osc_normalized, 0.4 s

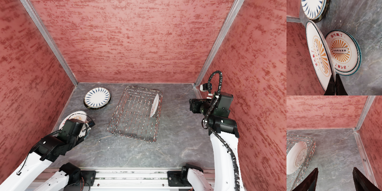R 326 -354 295, 85 -1 -53, -1 -100 0, 59. L 206 316 160, 59 34 -73, -55 -50 -68, 5. Camera -53 -61 799, 63 -1 -77, 0 -100 1

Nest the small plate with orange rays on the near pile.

[0.000, 0.000, 0.000, 0.000, 0.000, 0.000, -0.29, -0.022, 0.131, -0.394, 0.097, -0.004, 0.006, 1.00]
